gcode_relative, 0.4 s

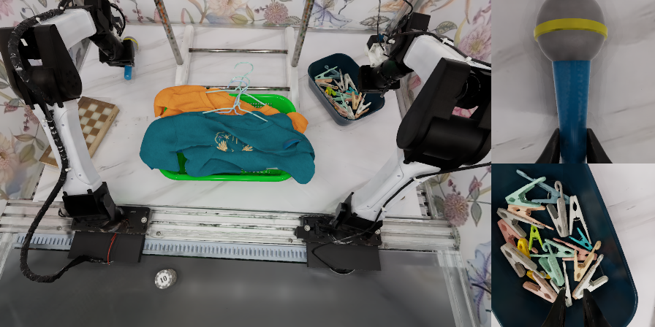R 405 -383 97, 36 5 -93, 10 -100 -2, 18. L 528 378 29, 32 4 -95, 14 -99 1, 26. Camera -104 -58 700, 38 2 -92, 5 -100 0

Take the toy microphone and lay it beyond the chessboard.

T1 G91 G1 X4.3 Y-1.9 Z-12.0 A0.5 B0.1 C0.1 S17.4
T2 G91 G1 X1.1 Y0.6 Z-0.7 A0.0 B-0.2 C0.0 S56.1
